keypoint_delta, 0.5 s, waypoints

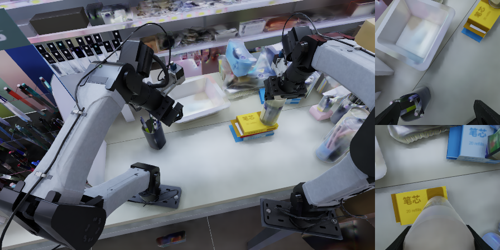R 267 456 476, -1 93 37, 100 0 3, 64. L -91 400 398, 33 83 45, 72 9 -69, 91. Camera 630, -7 77 63, 100 9 0

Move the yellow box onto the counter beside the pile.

R505464470521496514492496504 L561520518484515486486502499
